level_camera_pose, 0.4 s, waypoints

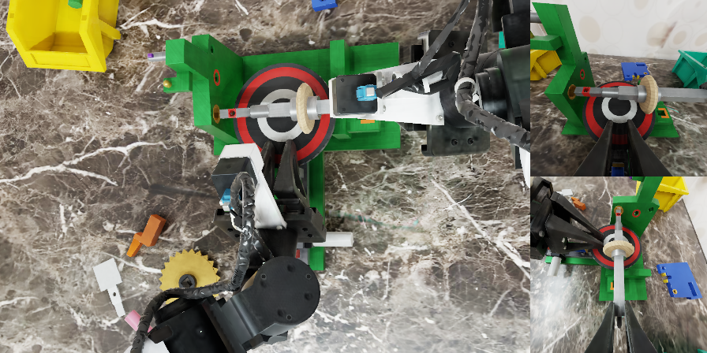R -65 580 115, -71 70 10, -1 -14 99, 14. L -188 615 72, 1 35 94, 100 -5 1, 20. Camera 692, -31 95 8, 95 32 0
R484645279429570510499486599014 L453654268501535594600495501020

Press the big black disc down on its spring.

R484646279428569510500486599000 L452657267501541591600501499020
